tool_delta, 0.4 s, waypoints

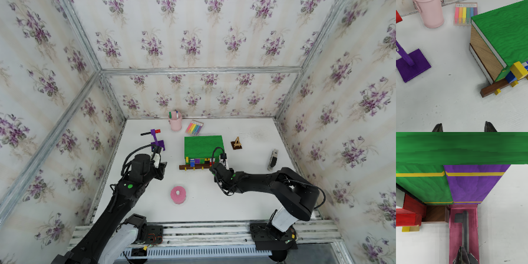R 135 849 419, -2 74 68, 100 -1 3, 0. L -175 707 392, 27 59 76, 94 0 -33, 39. Camera 884, 0 77 64, 100 0 0

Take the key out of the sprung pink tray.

R500500499500500500536 L500500500500500500501
